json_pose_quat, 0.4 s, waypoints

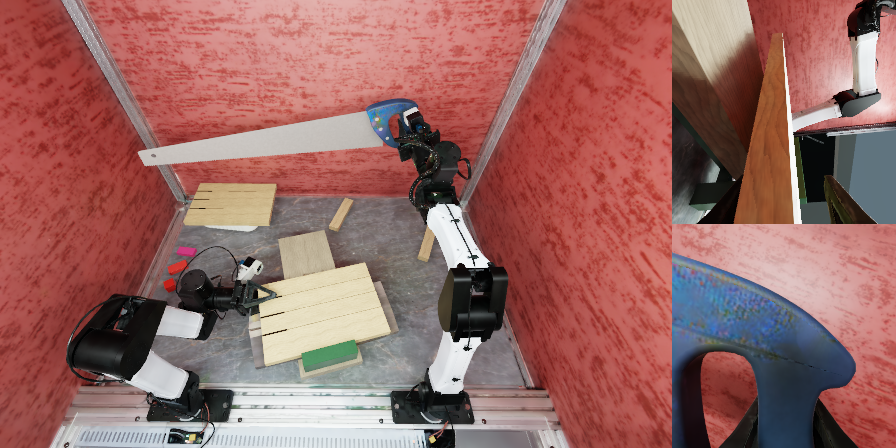R 566 -240 469, 91 29 31, 16 -91 39, 28. L 217 103 168, 0 -100 0, -11 0 99, 51. Camera -124 -61 885, 64 0 -77, 1 -100 0
{"right": {"position": [0.566, -0.240, 0.469], "rotation": [0.045, 0.549, 0.209, 0.808], "gripper": 0.028}, "left": {"position": [0.217, 0.103, 0.168], "rotation": [0.705, 0.707, -0.041, 0.039], "gripper": 0.051}}

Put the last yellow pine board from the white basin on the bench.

{"right": {"position": [0.567, -0.240, 0.470], "rotation": [0.045, 0.549, 0.210, 0.808], "gripper": 0.000}, "left": {"position": [0.247, 0.137, 0.167], "rotation": [0.699, 0.706, 0.071, 0.089], "gripper": 0.052}}
